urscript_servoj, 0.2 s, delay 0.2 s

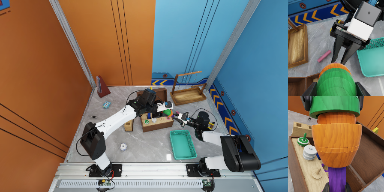R joints 4 80 21 49 -58 -36, 302 -140 163, 46 88 -10, 81 -38 45, 19. L joints -43 96 84 -28 32 42, 284 -77 245, 13 -83 -54, -97 2 -26, 50. Camera -127 59 879, 65 1 -76, 0 -100 -1
servoj([0.0695, 1.4003, 0.3731, 0.8629, -1.0105, -0.6216]) # right
rq_move(202) # right
servoj([-0.7558, 1.6693, 1.4672, -0.4862, 0.5513, 0.7254]) # left
rq_move(118) # left

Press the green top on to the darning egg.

servoj([0.0695, 1.4003, 0.3731, 0.8734, -1.0105, -0.6216]) # right
rq_move(255) # right
servoj([-0.7624, 1.6507, 1.4575, -0.4795, 0.5367, 0.7134]) # left
rq_move(231) # left
